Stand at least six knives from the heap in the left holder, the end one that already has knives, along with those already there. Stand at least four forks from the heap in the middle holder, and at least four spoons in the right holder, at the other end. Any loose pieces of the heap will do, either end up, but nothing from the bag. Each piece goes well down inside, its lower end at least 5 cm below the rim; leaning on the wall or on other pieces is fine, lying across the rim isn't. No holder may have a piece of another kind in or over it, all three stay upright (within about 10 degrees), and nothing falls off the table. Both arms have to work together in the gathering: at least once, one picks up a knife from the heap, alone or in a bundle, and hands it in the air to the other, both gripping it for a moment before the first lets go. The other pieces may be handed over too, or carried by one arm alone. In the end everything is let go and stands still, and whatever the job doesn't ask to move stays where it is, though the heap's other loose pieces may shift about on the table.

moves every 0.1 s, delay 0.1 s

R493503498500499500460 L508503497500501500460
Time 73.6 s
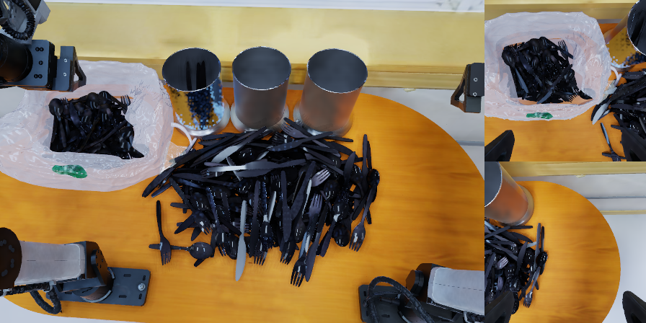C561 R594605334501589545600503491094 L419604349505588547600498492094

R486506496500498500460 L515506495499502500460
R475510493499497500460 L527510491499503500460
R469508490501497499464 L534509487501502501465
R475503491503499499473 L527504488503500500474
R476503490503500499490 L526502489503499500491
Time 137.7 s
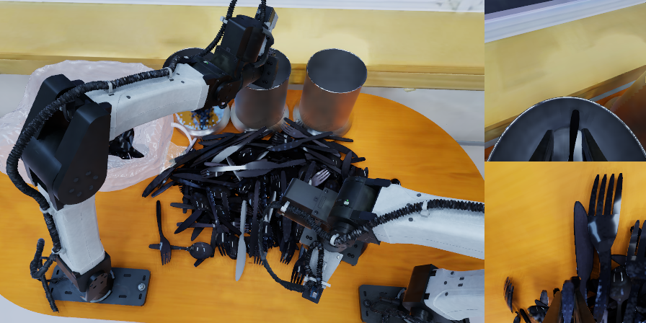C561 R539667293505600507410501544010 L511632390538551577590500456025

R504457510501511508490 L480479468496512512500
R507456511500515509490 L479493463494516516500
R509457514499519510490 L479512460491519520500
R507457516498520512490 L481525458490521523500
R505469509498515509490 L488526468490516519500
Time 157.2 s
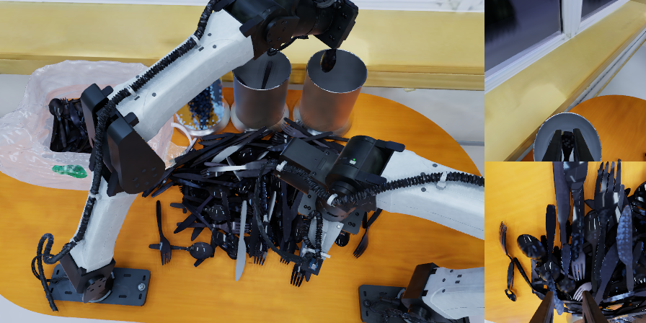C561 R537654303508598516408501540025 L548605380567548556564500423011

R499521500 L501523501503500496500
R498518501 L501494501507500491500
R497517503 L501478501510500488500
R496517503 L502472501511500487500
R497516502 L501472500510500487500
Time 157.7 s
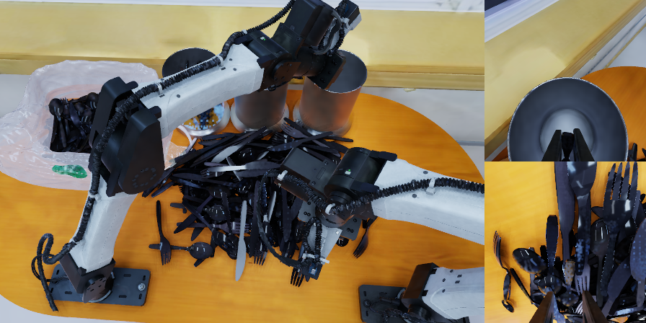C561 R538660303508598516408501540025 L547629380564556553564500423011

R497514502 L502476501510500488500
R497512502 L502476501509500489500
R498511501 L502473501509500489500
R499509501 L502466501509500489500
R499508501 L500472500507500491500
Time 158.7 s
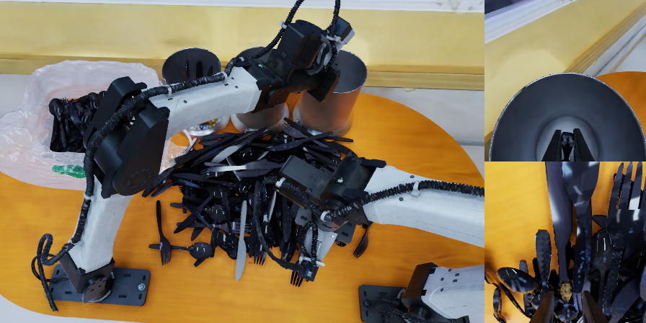C561 R537666303507598516408500540025 L549635381568547557564500423011

R500508500 L497491497502500497500
R500508500 L497491496
R500507500 L496492497
R500507500 L496494496
R500506500 L495494496
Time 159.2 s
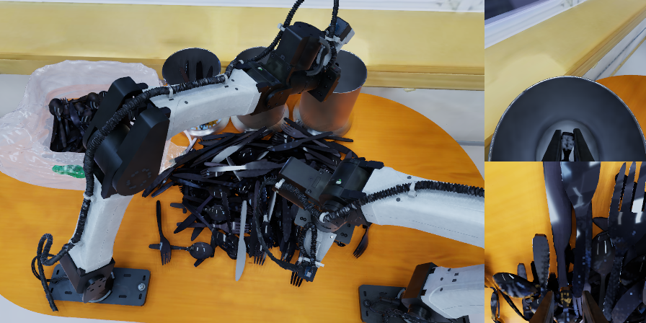C561 R537667304506598516408499540025 L549634381569545557564500423011

R501506499 L496494495
R501504500 L495494495
R501504499 L495494496
R501504499 L495494496
R501504499 L496495496
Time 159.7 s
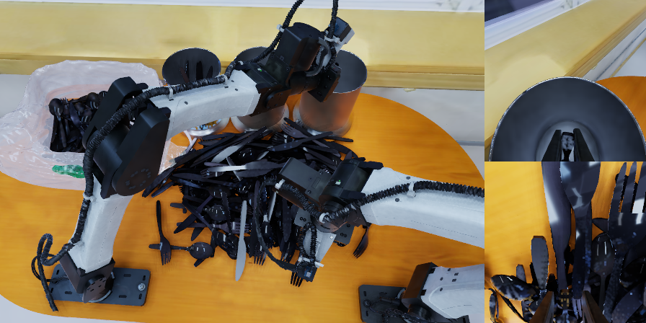C561 R537667303506598516408499540025 L549634381569544558564500423011

R501503500500501499475 L497495496499500500517
R500502500500501499475 L498495498500500500517
R500501500500501500490 L498495499500500500510
R500500500500501500491 L499495499
R500500500500501500491 L500495499
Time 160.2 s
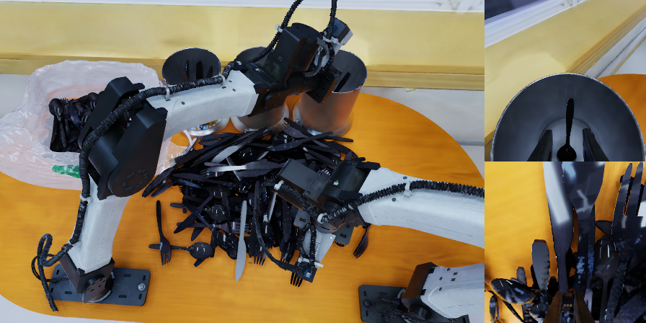C561 R537668303507598516408500540010 L548634380568545557564500423027

L500495500
L501495501
L501495501
L501495501
L501495501
L501495501
L501495500
L501495501
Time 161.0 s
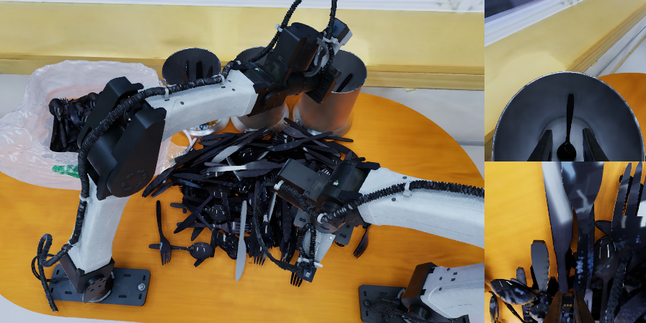C561 R537668303507598516409500541010 L548634380568545557564500423027

L501496501
L501495501
L501495500
L501496500
L501496501
L501496501
L501496501
L501496501
L501497501
L501496501
L501497500
L501497501
L501497501
L501497501
L501497500
L501497501
L501497501
L501497501
L501498500
hold
R501494500 L499494500
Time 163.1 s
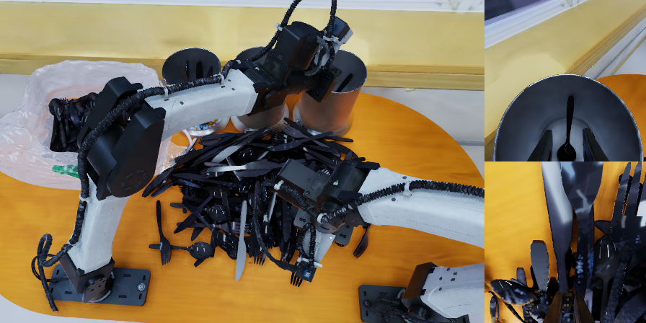C561 R537668303507598516409500541010 L548633380569545557564500423027

R502489501 L498489500
R504478502500503502491 L494479496499499500500
R506469504500506504491 L489473492
R508462508501511508491 L483475487494497503500
R510459510500516510491 L478480485490495506500
R511460509499519512491 L476491483486493508500
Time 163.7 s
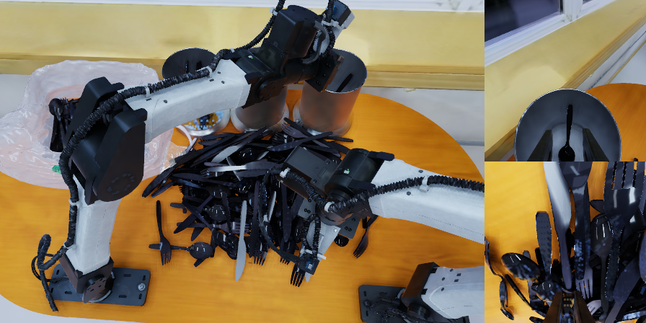C561 R539660306505598517413496549010 L545619378569542559565500424027

R511461509498520514491 L474503481483492510500
R512462509498521515491 L472512478480491512500
R511461510498521516491 L472517476479491512500
R509461512499521516491 L471518473479491512500
R507462513499521516491 L470517472480491512500
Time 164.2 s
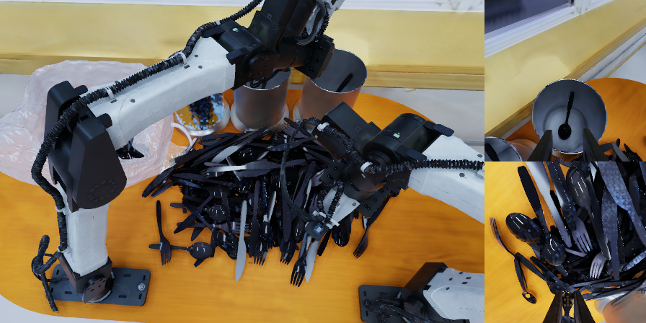C561 R545647313496599516431485571010 L537613373561555557572493431027

R507463514499521517491 L469517471480491512500
R507462514499521517491 L469517471481491512500
R506462516500521518491 L469519470481491512500
R504462516500520518491 L469521469481491512500
R503464518500520518491 L469523469480490512500
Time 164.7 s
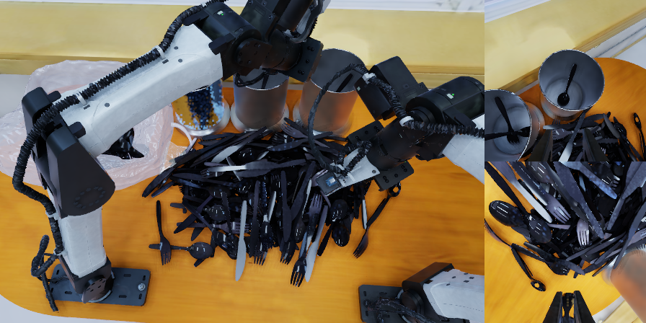C561 R550635321485597520458476588010 L528612365551568552578487439027

R502466519500520518491 L469524469480490512500
R500467521499521517491 L469525468481490512500
R500468522499521517491 L469526467481490512500
R499467524500521518491 L471527467481491513500
R500467524500522518491 L471529467481491513500
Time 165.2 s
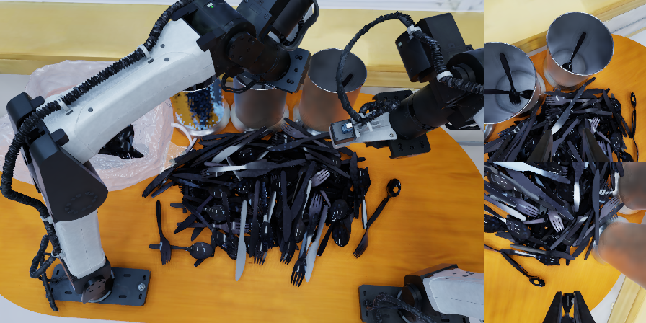C561 R554624330476594525488471595010 L520615356541580544585484450027

R499466525500522518491 L473531468481490513500
R498466526501522518491 L474533467481490513500
R497466528501522519491 L476535467481490513500
R497467528501522519490 L476538467481491513500
R496466530501522519490 L478542467480491513500
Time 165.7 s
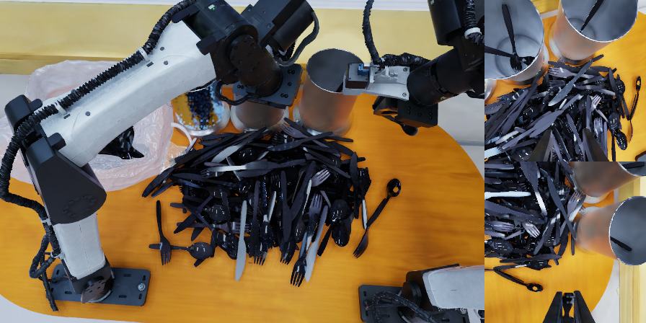C561 R556613340470590533521473594010 L515620348532588535591483461027

R495467531502522518490 L480546466479491514500
R494467532502523518491 L483549467478491514500
R494467533502523518490 L487551468477491515500
R494467535502524519490 L489557469476492516500
R494468536503524519490 L492563471475492517500
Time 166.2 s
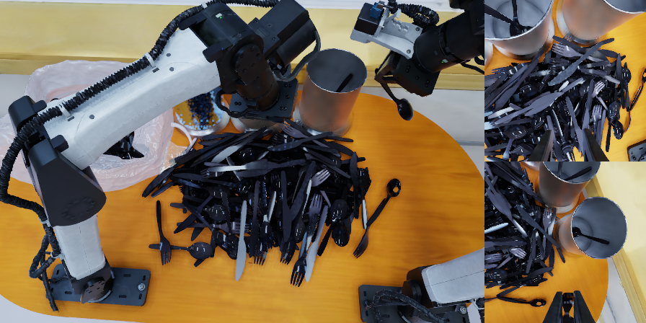C561 R555604353467585542553480582010 L513627341524594524595482474027

R492469537503524519490 L495566473474492518500
R491469540504524518490 L496564473474491518500
R489470544506524518490 L498559475475491517500
R488471545507524517490 L500554475476491516500
R486475548507524516490 L500552476476492516500
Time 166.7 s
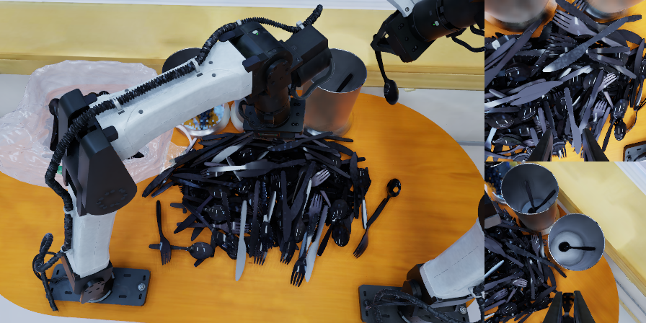C561 R554599364466581548576493565010 L517640339516598510598486485027

R484477550508524515490 L499552476476492517500
R488480541508518512490 L493545476479494516500
R491485537508514509490 L489540476480495516500
R492487534509509506490 L487535476482496515500
R491488534510507505490 L489533478483496514500
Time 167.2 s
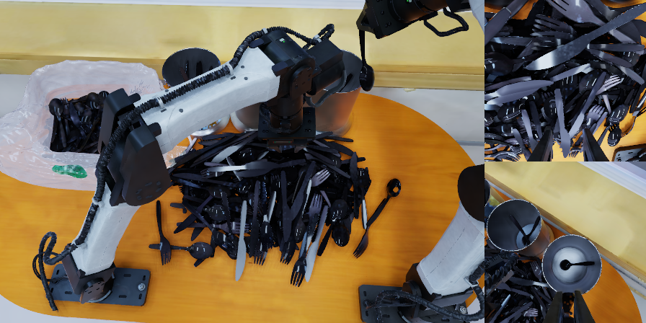C561 R550599375469578554588502548010 L521647338512599500599488493027

R490489531510505504490 L487535478483496515500
R491487529511504504490 L486535478483497515500
R493483524511503503490 L485532479485498515500
R494482522512502503490 L484531479485498515500
R494484521511501502490 L484530479486498514500
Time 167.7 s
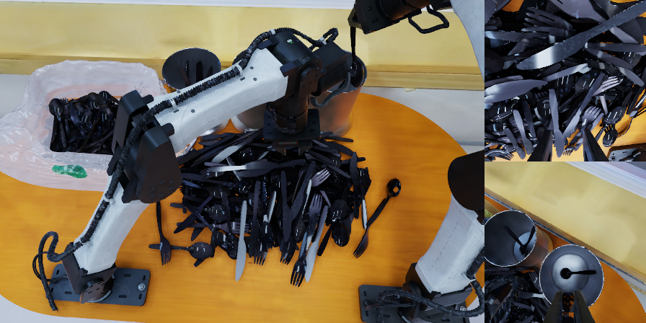C561 R548602380470578555590504544010 L523649337511599496599489495027

R493487521511500502490 L484531479486498514500
R493490521510500502490 L484532479485498515500
R493492522509500502490 L484533479485498515500
R494494520508500502490 L484533479485498515500
R494494518508500501490 L482531479486499515500
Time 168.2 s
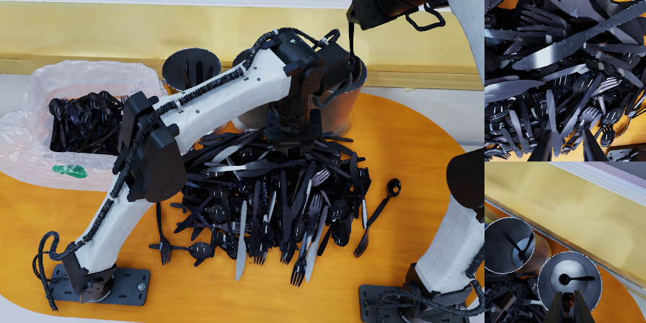C561 R548602383469577556590504544010 L524651337510599493599489497027

R495491515508500501490 L482528480487499514500
R495489514508500501490 L482527480487499514500
R495490513508500501490 L482528480487499514500
R495490513508500501490 L482528480487499514500
R496491512507500501490 L483525482489499513500
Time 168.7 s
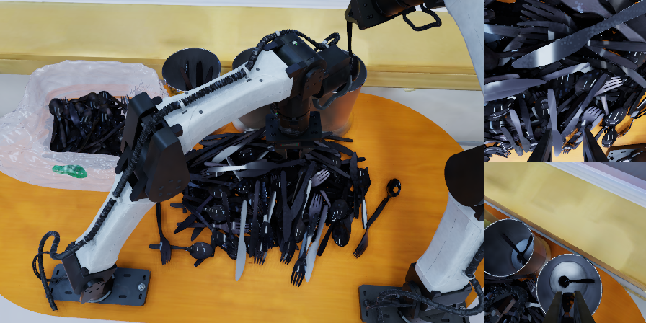C561 R547601384469575558590503544010 L523653336507599490600493498027

R498492510506500501490 L485517485491499510500
R499495507504501501490 L488508488494500507500
R500497504 L490503492496500505500
L493503495498500503500
L495503497
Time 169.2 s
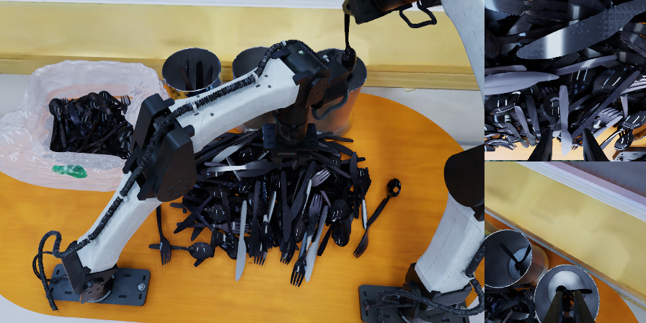C561 R546600387469572562590501544010 L520657332500598483600500499027

L498502499
hold
L502497502
L502497502
L502497502
L502497502
L502497502
L502497502
L502497501
L502497501
L502497501
L502497501
L502497502
L501497502
L501497501
L501497501
L500497501
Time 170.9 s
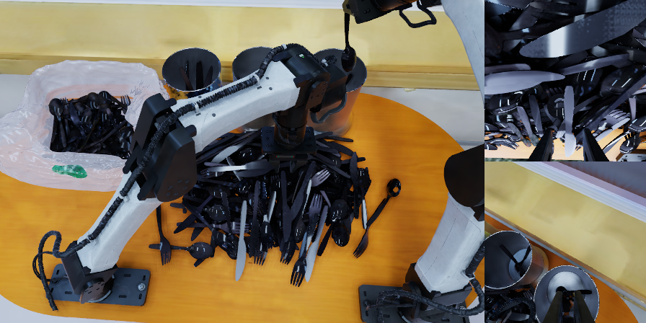C561 R546600387469572562590501544010 L519659332498598482600502499027

L500497501
R499511500500499500509 L500502500
R498522502 L500506500
R498532503 L500511499
R497527507506499501500 L501514499
R496514509510499502500 L502513500
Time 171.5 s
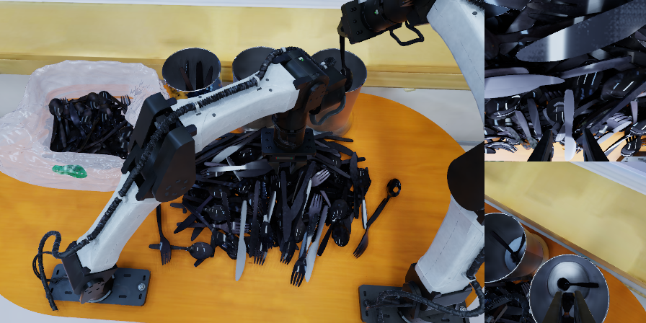C561 R547617385470579554590504543011 L519661332498598482600502499027

R496509512512499502500 L502512500
R496510513513500502500 L502512500
R497512511511500502500 L501512500
R497512511511500502500 L501510500
R497506512511500503500 L501508500
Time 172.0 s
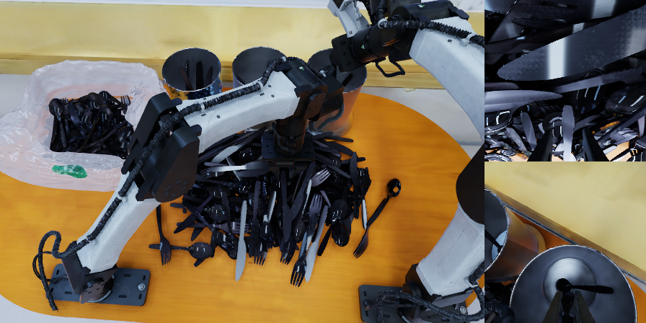C561 R546632385470578554590504544011 L519666332499598482600501498027

R498502512511500503500 L500507499
R498493511511500502500 L500505499
R498491511510500502500 L499505499
R498490510509500502500 L499504499
R499492508508500502500 L498505499
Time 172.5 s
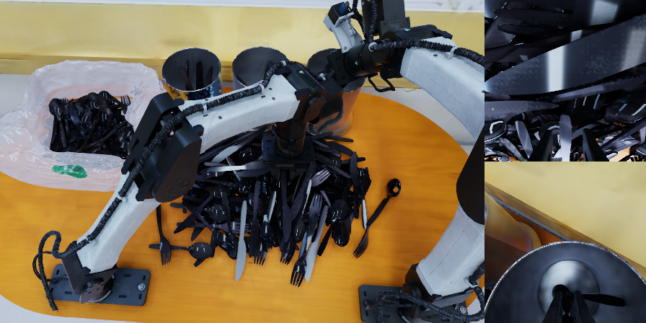C561 R546639386470576557590503544011 L520668332499598482600501498027

R499494506507500502500 L498504499
R499493506507500502500 L499503499
R499492506507500501500 L499503499
R499491507507500501500 L498504499
R499490507506500501500 L498504499
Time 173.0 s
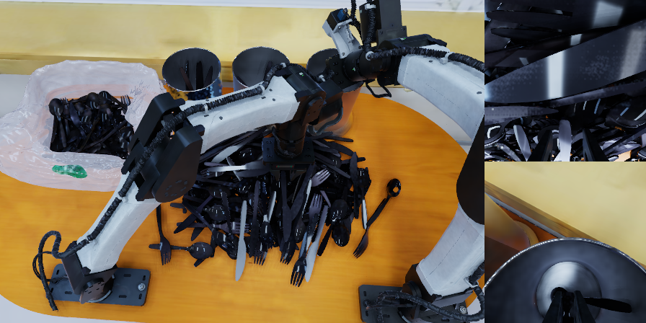C561 R546642386469576558590503544011 L520669332499598483600500498027

R499491506506500501500 L498504498
R499491506506500501500 L498504499
R499492505505500501500 L498504499
R499490505505500501500 L498503498
R499489505505500501500 L498502499
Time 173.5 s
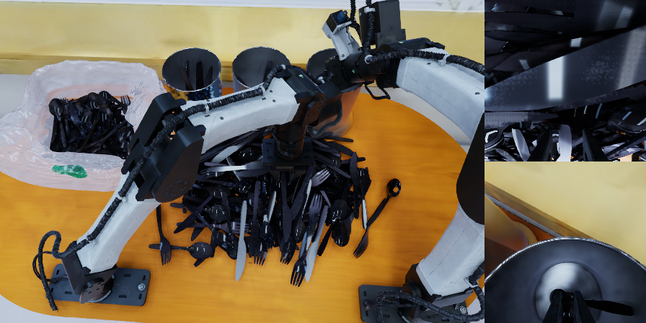C561 R546643386469575559590502544011 L520669332499598483600500499027

R499489505505500501500 L498502499
R499489505505500501500 L498502498
R499490504504500501500 L498501498
R500491502503500501516 L498501499500500501474
R500493501502500501516 L499500499500500501474
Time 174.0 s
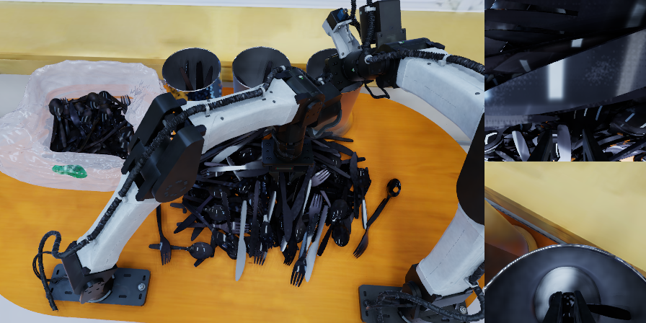C561 R546641388469573561590502544016 L520670332499598482600501499011

R500495500502500501510 L499500500500500501490
R500498500 L499500500500500500491
L499500500500500501491
L499500500500500501491
hold
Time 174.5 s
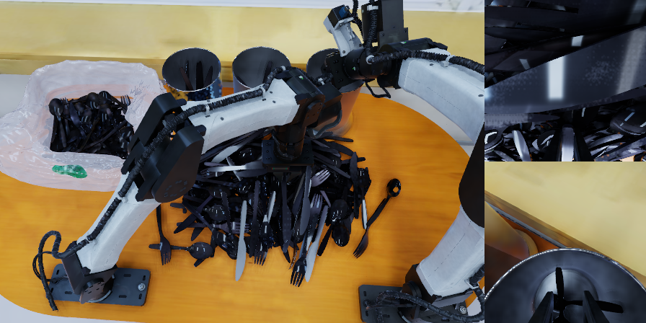C561 R546640388469572562590501544025 L520670331499598482600501499011

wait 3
R501493499 L499494500
R502484498 L499489500
R503470492498496497500 L497477501502501500491
R504456487498492495500 L495469501503502499491
R503450480498485492507 L490457504508503499491
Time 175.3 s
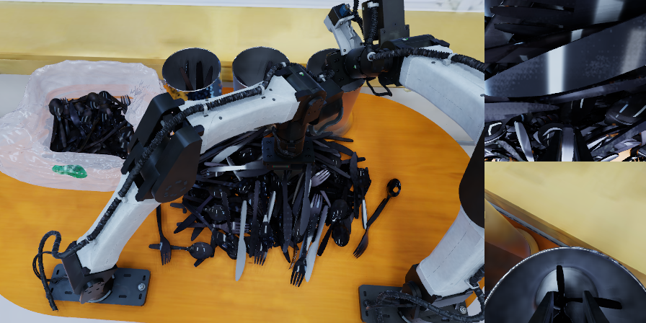C561 R546635387469573561589501545025 L519667331499598482600501499011

R502456471496480488507 L486444507513505497491
R501472465492478487500 L484441510517506497491
R501485463490478487500 L481444512517507497491
R501492463489479489500 L480454513516507499491
R499495462490479489500 L478463514515507501491
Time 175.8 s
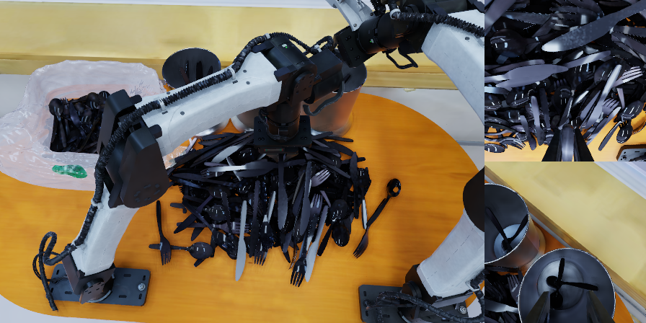C561 R546620380467577554578490561032 L516645334506600500600494495011

R497495462491479490500 L476465516515507502491
R496496463491480490500 L475465517515507501491
R493497462492480491500 L474463519516507501491
R490497461493479491500 L472463521516507501491
R488500461493479491500 L471466523516506501491
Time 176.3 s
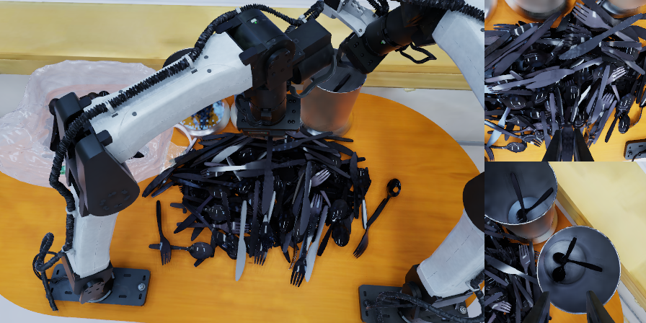C561 R545618371468585543564486575032 L509629337510598516599492488011

R487502462493479491500 L471467525516506501491
R487503465494480490500 L472467525517506501491
R488504466494481490500 L474468526517506501491
R488508469494481490500 L474468527517507501491
R490511472494481489500 L474468529517507501491
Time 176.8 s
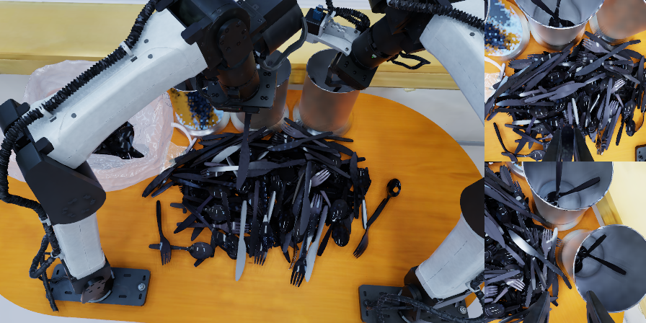C561 R539621361469590531545486588032 L499615343513594532598492482011

R491513474494482489500 L475468530518506501491
R491518476494482488500 L477467532519506500491
R490523478493482488500 L479466535520507499491
R491527479492482487500 L480466536520507498491
R491533480490482486500 L481466539520507498491
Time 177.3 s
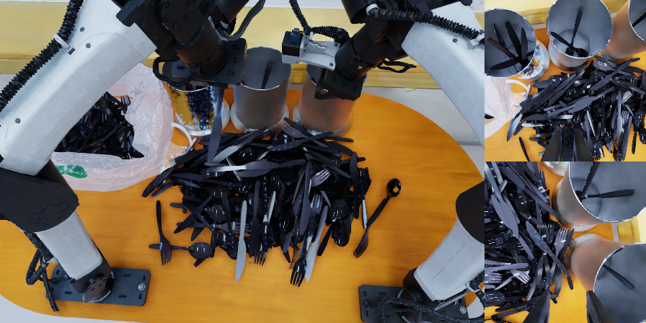C561 R533622355472592526526481595032 L488603351517587546597494476011

R491539482489482485500 L482466541520507498491
R492542484488482485500 L484467541520507498491
R492542485488482485500 L485468544521508497491
R492541486488482485500 L487467546522509496491
R493539486488482485500 L489468547521509495491
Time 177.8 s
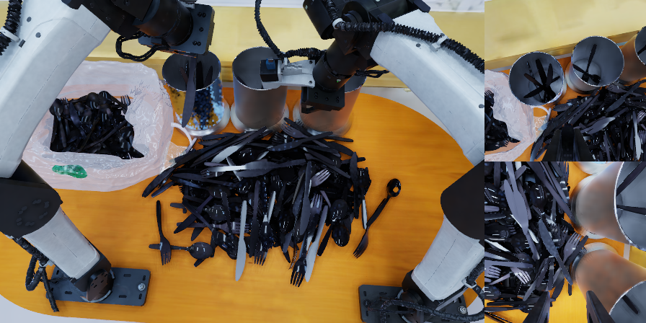C561 R527631353479596518505483598032 L477594363519578559596498472011

R492538487489481485500 L494476551521509495491
R492535488489481485500 L498484554521510495491
R492530490490482486500 L501488553521510495491
R494527491491483487500 L504490549519509495491
R498524490491486488500 L507489542517508495491
